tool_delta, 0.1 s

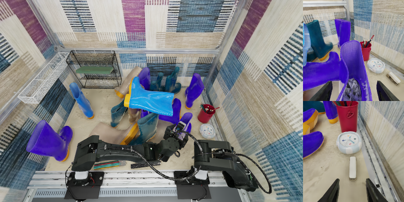R 404 780 253, 11 45 89, 99 1 -13, 44. L 159 620 320, 58 19 79, 80 2 -60, 69. Camera 868, 0 77 64, 100 -1 0

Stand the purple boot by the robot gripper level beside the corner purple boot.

R500500500500500500501 L499501512498500500499
